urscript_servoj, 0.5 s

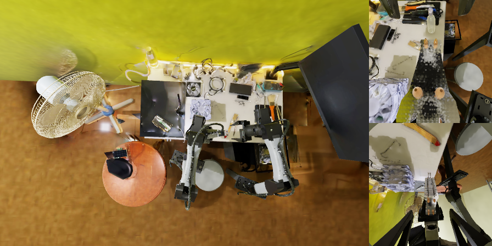R joints 31 108 104 -81 -41 97, 259 64 838, -28 59 -76, -90 -44 -1, 69. L joints 10 63 50 -64 36 72, 216 159 781, 29 -55 -78, -91 -42 -4, 33. Camera 124 300 1834, 8 3 -100, 37 -93 1
servoj([0.5401, 1.8840, 1.8232, -1.4188, -0.7086, 1.6872]) # right
rq_move(65) # right
servoj([0.1768, 1.0955, 0.8789, -1.1160, 0.6338, 1.2507]) # left
rq_move(164) # left

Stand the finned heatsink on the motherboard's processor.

servoj([0.5820, 1.8205, 1.6731, -1.2243, -0.7146, 1.7935]) # right
servoj([0.1768, 1.0921, 0.8789, -1.1176, 0.6320, 1.2496]) # left
rq_move(255) # left
